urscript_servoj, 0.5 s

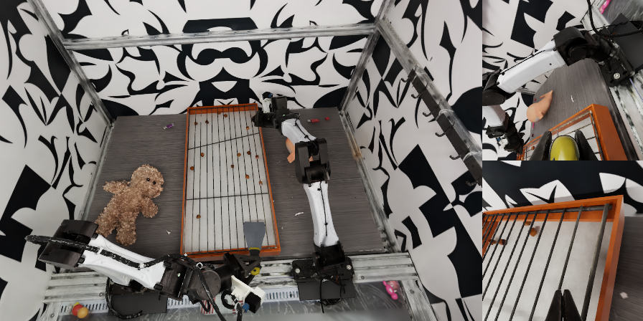R joints 9 148 125 -16 -28 16, 644 -126 81, 60 57 -56, 30 -81 -50, 0. L joints -106 73 34 20 -37 52, -8 -75 197, 36 -89 -29, -51 8 -85, 20. Camera -187 -31 980, 56 -2 -83, -6 -100 -1
servoj([0.1521, 2.5840, 2.1744, -0.2757, -0.4883, 0.2844]) # right
rq_move(255) # right
servoj([-1.8497, 1.2755, 0.5969, 0.3502, -0.6510, 0.8989]) # left
rq_move(198) # left

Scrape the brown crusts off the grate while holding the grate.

servoj([0.1519, 2.6054, 2.1689, -0.3130, -0.4677, 0.2870]) # right
servoj([-2.0726, 1.4491, 0.6361, 0.3633, -0.8888, 0.7683]) # left
rq_move(255) # left
